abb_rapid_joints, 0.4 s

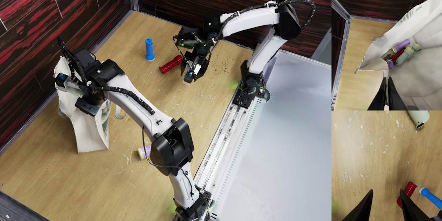R joints 24 76 55 -54 -6 -72, 235 -174 109, 19 21 -96, 97 11 22, 54. L joints -18 107 115 -70 -13 -22, 432 210 253, 49 9 -87, 15 -99 -2, 3. Camera -17 518 969, 25 -48 -84, -89 -46 0
T_ROB_R: MoveAbsJ [24.3,75.6,54.7,-53.8,-6.2,-72.2], vmax, fine, tool0;
T_ROB_R: g_MoveTo 54.2;
T_ROB_L: MoveAbsJ [-18.1,106.7,115.0,-70.4,-12.9,-22.4], vmax, fine, tool0;
T_ROB_L: g_MoveTo 2.9;

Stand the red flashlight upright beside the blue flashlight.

T_ROB_R: MoveAbsJ [24.3,75.5,54.5,-53.6,-6.1,-72.2], vmax, fine, tool0;
T_ROB_L: MoveAbsJ [-15.4,108.0,113.8,-69.1,-15.9,-23.6], vmax, fine, tool0;
T_ROB_L: g_MoveTo 31.9;
